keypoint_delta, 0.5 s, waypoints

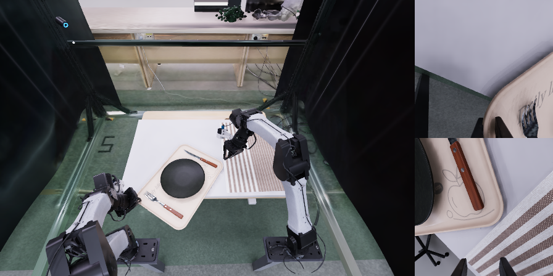R 107 738 500, -38 90 -20, 71 43 55, 32. L -290 808 310, 29 89 36, 72 -45 53, 13. Camera 825, 1 77 64, 100 -1 0

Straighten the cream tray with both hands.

R500500500497498498503502502 L501501498491507487510495500
